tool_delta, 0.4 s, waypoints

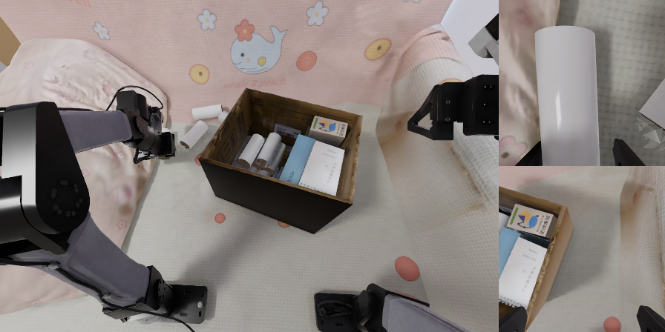R 295 238 206, 2 87 49, 100 0 -5, 92. L -277 540 364, -3 92 38, 99 -1 11, 53. Camera 565, -1 87 49, 100 1 0

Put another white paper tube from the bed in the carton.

R500500500 L501497501502501498489
